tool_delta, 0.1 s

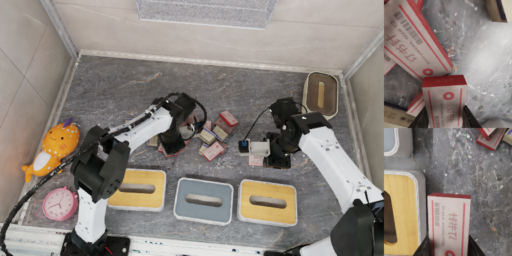R 246 785 291, -14 99 1, 9 0 100, 40. L -52 877 365, -2 100 -1, 45 0 -89, 38. Camera 917, 2 89 45, 100 -2 0

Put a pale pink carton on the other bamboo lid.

R500500500500500500482 L489500442500502513485
